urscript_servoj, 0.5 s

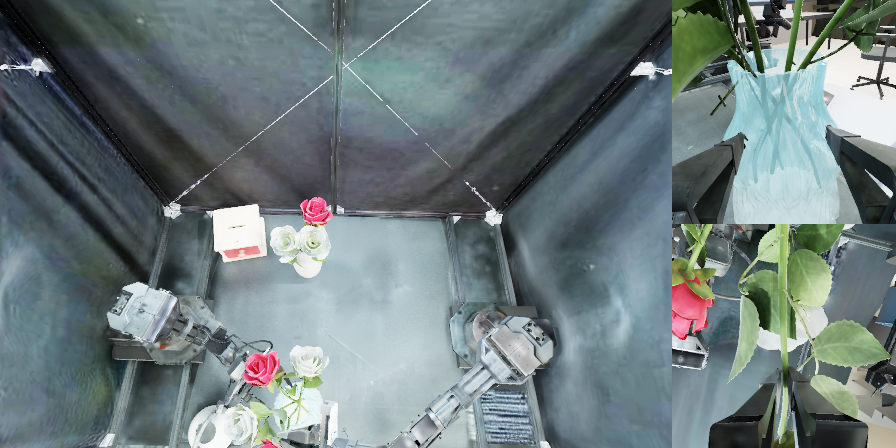R joints 37 17 -9 -82 43 75, -251 94 337, 10 97 -20, -96 4 -26, 2. L joints -17 11 67 19 -79 -3, -183 124 145, -59 -81 -2, -81 59 -1, 61. Camera -175 4 1149, 44 -1 -90, 2 -100 2
servoj([0.6508, 0.2968, -0.1633, -1.4354, 0.7533, 1.3126]) # right
rq_move(247) # right
servoj([-0.2952, 0.1992, 1.1711, 0.3262, -1.3737, -0.0541]) # left
rq_move(0) # left

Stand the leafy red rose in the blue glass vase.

servoj([0.6585, 0.3141, -0.1136, -1.5199, 0.7640, 1.3867]) # right
rq_move(255) # right
